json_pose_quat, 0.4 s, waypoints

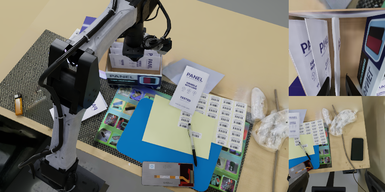R 273 -271 307, 47 1 -88, 2 -100 0, 92. L 443 244 92, 2 0 -100, -91 -42 -2, 23. Camera 69 -6 780, 35 20 -92, 50 -87 0
{"right": {"position": [0.273, -0.271, 0.307], "rotation": [0.002, -0.970, -0.007, -0.245], "gripper": 0.092}, "left": {"position": [0.443, 0.244, 0.092], "rotation": [0.005, -0.844, 0.537, -0.006], "gripper": 0.023}}

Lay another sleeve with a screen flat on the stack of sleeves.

{"right": {"position": [0.274, -0.271, 0.307]}, "left": {"position": [0.441, 0.245, 0.085], "rotation": [0.005, -0.844, 0.537, -0.001], "gripper": 0.022}}
